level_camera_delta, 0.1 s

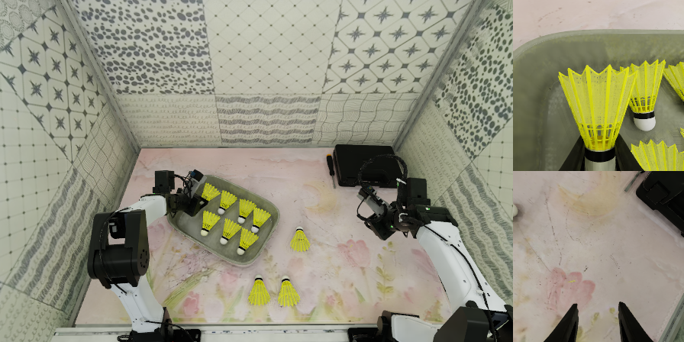R 353 731 403, -14 87 47, 81 -17 56, 37. L -198 824 537, 51 70 50, 79 -16 -59, 25. Camera 878, 0 77 64, 100 0 0

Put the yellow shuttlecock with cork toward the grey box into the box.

R498500500500500501500 L501521515500495502489
